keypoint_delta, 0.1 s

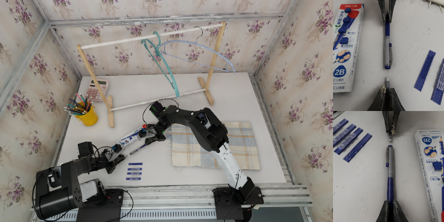R -120 906 390, -62 67 -41, -55 0 83, 8. L -241 909 312, 66 63 42, 54 -1 -84, 9. Camera 923, -2 84 54, 100 2 0

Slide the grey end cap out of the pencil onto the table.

R500498498503509511512509497 L500500500506499491495499509
